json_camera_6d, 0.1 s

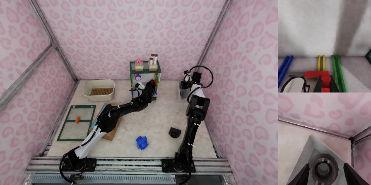R 412 -86 1108, -4 -19 98, 97 -26 -1, 61. L 102 -86 962, 24 -74 63, 1 -65 -76, 13. Camera 880, 0 -64 -77
{"right": {"position": [0.412, -0.086, 1.108], "rotation": [-0.258, -0.947, -0.189, 0.965, -0.261, -0.013], "gripper": 0.061}, "left": {"position": [0.102, -0.086, 0.962], "rotation": [-0.972, -0.188, 0.142, 0.013, -0.645, -0.764], "gripper": 0.013}}

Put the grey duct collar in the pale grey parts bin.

{"right": {"position": [0.408, -0.070, 1.122], "rotation": [-0.247, -0.956, -0.159, 0.968, -0.252, 0.010], "gripper": 0.066}, "left": {"position": [0.102, -0.086, 0.962], "rotation": [-0.972, -0.188, 0.140, 0.014, -0.645, -0.764], "gripper": 0.000}}
